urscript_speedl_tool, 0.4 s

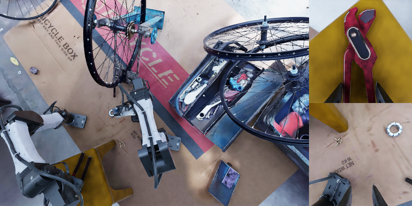R -202 904 100, -45 85 -27, -20 20 96, 28. L -402 750 -191, -15 91 -39, -95 -2 32, 49. Camera 1013, -11 98 18, 99 11 0

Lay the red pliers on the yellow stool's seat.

speedl(in_tool([0.037, -0.067, 0.176, 0.58, 0.28, -0.97]), a=5) # right
rq_move(184) # right
speedl(in_tool([-0.023, 0.000, 0.037, -0.08, -0.05, -0.03]), a=5) # left
rq_move(238) # left
